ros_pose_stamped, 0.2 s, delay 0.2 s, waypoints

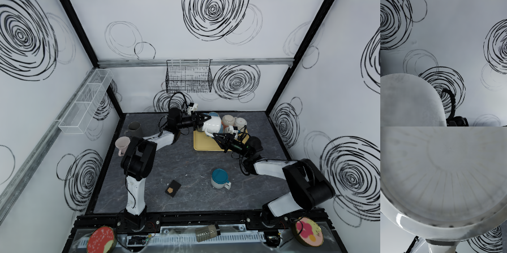R 338 -71 246, 52 85 10, -2 12 -99, 14. L 424 -44 283, 13 -99 9, -15 7 99, 11. Camera -131 69 875, 65 -2 -76, -3 -100 0
right_pose: {position: {x: 0.3379, y: -0.0711, z: 0.2458}, orientation: {x: -0.640, y: 0.206, z: -0.172, w: 0.720}}
right_gripper: {position: 0.0141}
left_pose: {position: {x: 0.4236, y: -0.0443, z: 0.2826}, orientation: {x: 0.676, y: -0.003, z: 0.099, w: 0.730}}
left_gripper: {position: 0.0115}

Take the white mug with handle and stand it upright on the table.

right_gripper: {position: 0.0000}
left_pose: {position: {x: 0.4238, y: -0.0445, z: 0.2827}, orientation: {x: 0.677, y: -0.003, z: 0.098, w: 0.729}}
left_gripper: {position: 0.0000}
